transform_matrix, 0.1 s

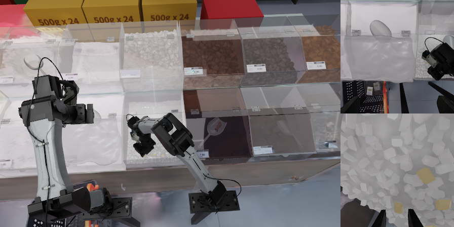R 273 84 49, -22 13 -97, 59 -77 -24, 28. L 275 277 446, 49 2 -87, 2 -100 -1, 92. Camera -141 -38 1064, 55 -3 -84, -6 -100 -1
right matrix: 0.776 0.593 -0.215 0.273 0.625 -0.769 0.134 0.084 -0.086 -0.239 -0.967 0.049; gripper: 0.028
left matrix: 0.874 0.017 0.485 0.275 0.010 -1.000 0.017 0.277 0.485 -0.010 -0.874 0.446; gripper: 0.092

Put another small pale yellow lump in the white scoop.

right matrix: 0.782 0.584 -0.218 0.272 0.617 -0.776 0.132 0.084 -0.092 -0.238 -0.967 0.044
left matrix: 0.874 0.017 0.486 0.275 0.010 -1.000 0.017 0.277 0.486 -0.010 -0.874 0.446
